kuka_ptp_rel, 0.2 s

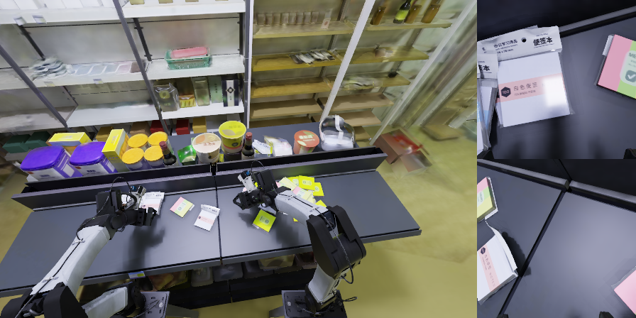R joints 24 103 63 -13 -28 5, 367 -57 93, 29 65 -70, 56 -71 -43, 59. L joints 12 69 42 -29 13 17, 305 339 111, 58 -10 -81, -16 -99 1, 88. Camera -48 -52 854, 65 0 -76, -1 -100 -1

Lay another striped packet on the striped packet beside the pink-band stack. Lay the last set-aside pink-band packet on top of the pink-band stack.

R: PTP_REL {A1 -0.44, A2 -3.25, A3 -2.89, A4 0.67, A5 6.76, A6 2.90}
R: GRIP(63.2)
L: PTP_REL {A1 -7.03, A2 -1.71, A3 -0.84, A4 -0.93, A5 -3.57, A6 -4.33}
L: GRIP(88.4)
